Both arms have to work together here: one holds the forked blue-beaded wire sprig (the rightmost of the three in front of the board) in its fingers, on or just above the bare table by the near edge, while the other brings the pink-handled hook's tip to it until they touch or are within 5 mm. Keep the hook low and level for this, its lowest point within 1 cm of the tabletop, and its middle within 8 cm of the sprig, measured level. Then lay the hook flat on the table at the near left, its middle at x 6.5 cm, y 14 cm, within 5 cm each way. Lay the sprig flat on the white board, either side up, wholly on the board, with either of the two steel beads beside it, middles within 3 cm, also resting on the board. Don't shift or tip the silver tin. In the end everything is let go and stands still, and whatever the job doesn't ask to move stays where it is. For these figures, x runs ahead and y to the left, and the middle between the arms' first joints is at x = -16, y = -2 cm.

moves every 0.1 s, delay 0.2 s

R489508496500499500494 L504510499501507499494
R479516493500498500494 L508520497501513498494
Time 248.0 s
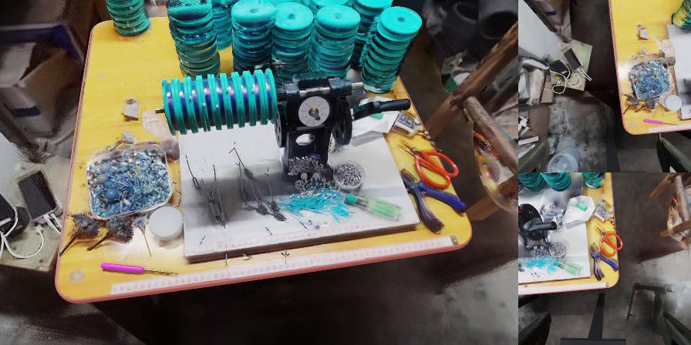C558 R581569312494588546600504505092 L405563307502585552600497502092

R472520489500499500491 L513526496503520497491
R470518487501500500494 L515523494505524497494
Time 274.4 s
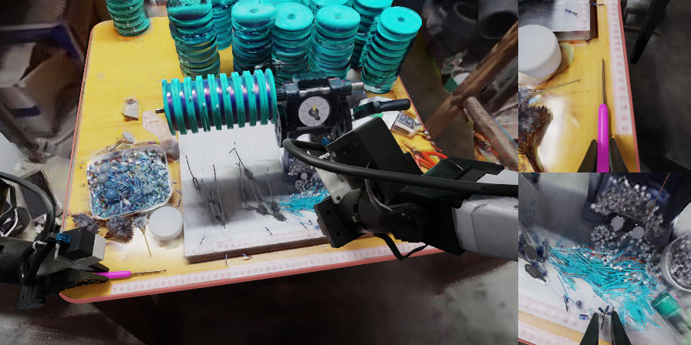C558 R528633313477589539588502547009 L444636291573568503507496400009

R503512495497499498500 L499502498
R503511496497499498500 L499502498
R502507497 L499502498
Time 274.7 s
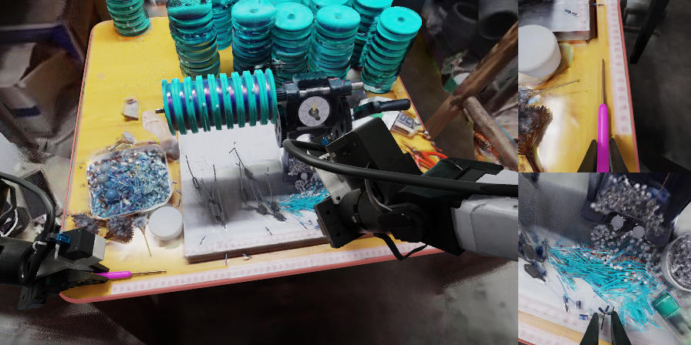C558 R529634312478590538588502547009 L444636291573568503507496400009

R501504499 L499502499
R501504499 L499502499
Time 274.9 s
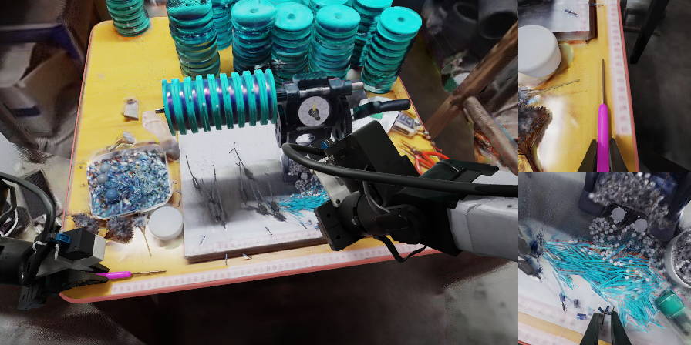C558 R529635312479590537588501547009 L444636291573568503507496400009

R501504499 L499501499
R502506498 L499501499
R503509496 L499501499
R505511495 L499501499
R504509496 L499502499
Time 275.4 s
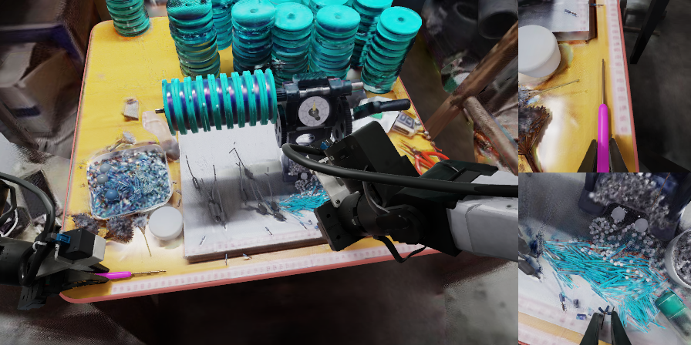C558 R529635312479590538588501547009 L444636291573568503507496400009

R504508495 L499502499
R505507495 L499501499
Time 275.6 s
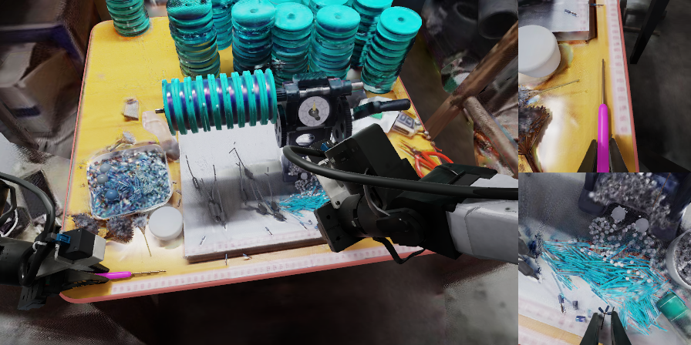C558 R529635312478590539588501547009 L444636291573568503507496400009

R504506495 L499501499
R504506495 L499501499
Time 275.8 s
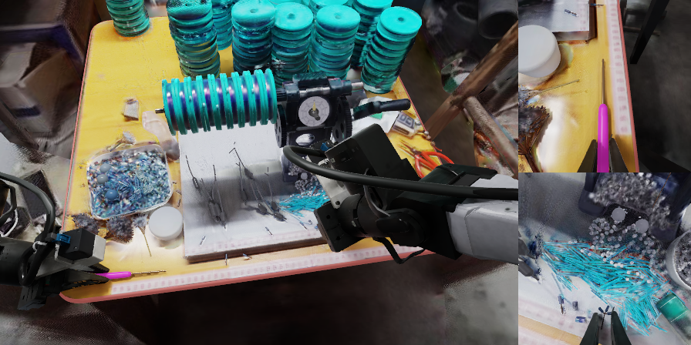C558 R529635312478590538588502547009 L444636291573568503507496400009

R504506495 L499501499
R504506495
R504506495
R504506495
R504506495
R504506495
R504506495
R504506495
R504506495498500499514 L499501500500500501518
R504506495498500499512 L499501500500500500518
R503506495498499499506 L499500501501500500510
